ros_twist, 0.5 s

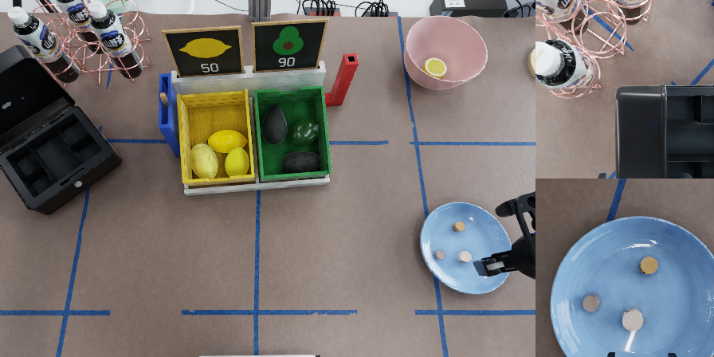R 293 -470 85, 1 -1 -100, 25 -97 1, 48. L 642 516 245, 0 0 -100, -76 -65 0, 65. Camera 229 -12 786, 33 -2 -95, -1 -100 2

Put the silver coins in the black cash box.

right_twist: {linear: {x: 0.012, y: 0.007, z: -0.018}, angular: {x: 0.00, y: 0.00, z: 0.00}}
right_gripper: {position: 0.040}
left_twist: {linear: {x: -0.036, y: -0.007, z: 0.023}, angular: {x: 0.02, y: -0.02, z: 0.00}}
left_gripper: {position: 0.046}
